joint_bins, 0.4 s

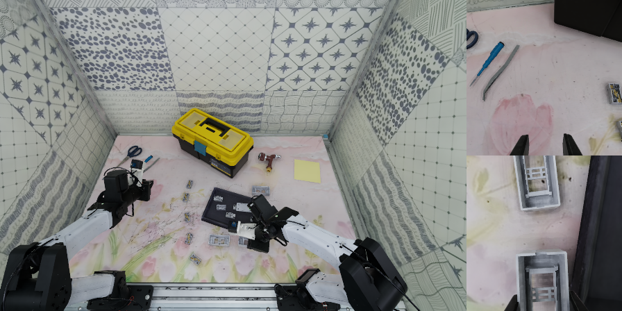R joints 36 74 37 -38 -14 -41, 170 -125 54, 5 36 -93, 98 -17 -1, 35. L joints -1 73 34 4 6 6, 373 278 125, 80 -14 -59, -17 -99 0, 28. Camera -109 -63 886, 63 0 -77, 0 -100 0

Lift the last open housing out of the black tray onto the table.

134 126 107 152 127 135 83 128 128 128 128 128 128 84
